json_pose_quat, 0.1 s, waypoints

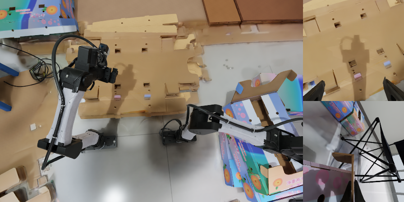R -180 -688 328, -35 -88 -32, -58 -7 81, 3. L 278 121 333, 58 -25 -78, -39 -92 1, 90. Camera -151 -29 1017, 36 -6 -93, -8 -100 3
{"right": {"position": [-0.180, -0.688, 0.328], "rotation": [0.579, 0.731, -0.358, 0.046], "gripper": 0.003}, "left": {"position": [0.278, 0.121, 0.333], "rotation": [0.071, 0.924, -0.188, 0.326], "gripper": 0.090}}

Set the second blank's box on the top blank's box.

{"right": {"position": [-0.179, -0.689, 0.330], "rotation": [0.583, 0.732, -0.349, 0.036], "gripper": 0.000}, "left": {"position": [0.278, 0.120, 0.333], "rotation": [0.070, 0.923, -0.188, 0.328], "gripper": 0.092}}
